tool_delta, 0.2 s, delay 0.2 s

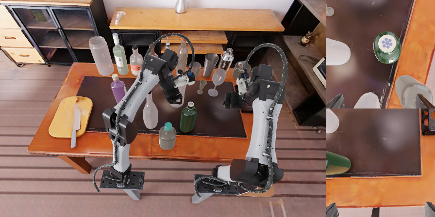R 324 598 436, 2 89 45, 100 1 -6, 93. L 73 621 500, 47 88 11, 23 0 -97, 77. Camera 910, 1 82 57, 100 -1 0

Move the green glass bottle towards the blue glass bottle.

L516505524493503511499
